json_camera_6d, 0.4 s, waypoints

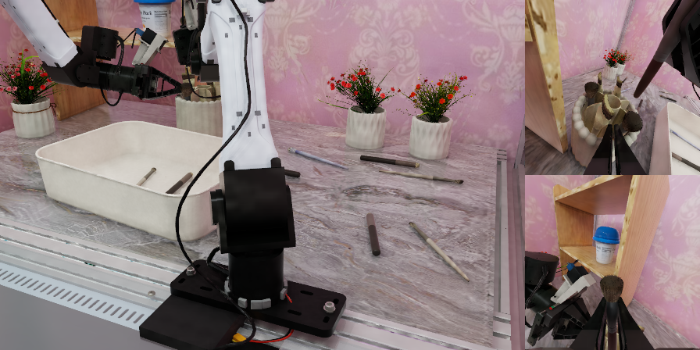R -147 -289 1022, -37 -43 82, 92 -29 27, 14. L -183 -189 1085, 99 14 8, 6 9 -99, 4. Camera 378, 0 -92 -39
{"right": {"position": [-0.147, -0.289, 1.022], "rotation": [-0.119, -0.855, -0.505, 0.920, -0.286, 0.267], "gripper": 0.014}, "left": {"position": [-0.183, -0.189, 1.085], "rotation": [0.149, -0.985, -0.083, 0.065, 0.093, -0.994], "gripper": 0.004}}

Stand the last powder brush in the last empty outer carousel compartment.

{"right": {"position": [-0.137, -0.223, 1.042], "rotation": [-0.135, -0.875, -0.464, 0.919, -0.286, 0.272], "gripper": 0.012}, "left": {"position": [-0.185, -0.175, 1.089], "rotation": [0.181, -0.983, -0.031, 0.076, 0.045, -0.996], "gripper": 0.005}}
